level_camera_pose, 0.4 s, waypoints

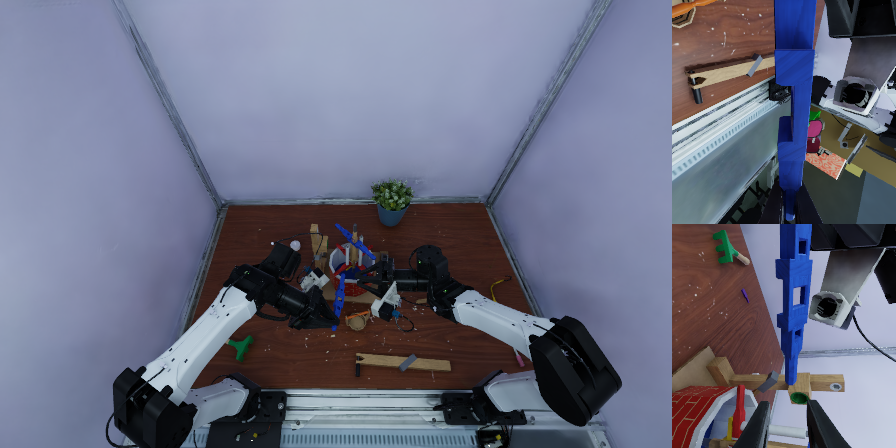R 48 675 364, -97 21 14, -17 -95 24, 29. L -23 652 243, 82 52 -24, 55 -83 10, 10. Camera 895, -2 77 64, 100 3 0
R512669341403521514483405524029 L494663311582552476555417510010

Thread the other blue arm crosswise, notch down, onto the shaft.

R510668341403520511482404522029 L494663311582552476555417510000
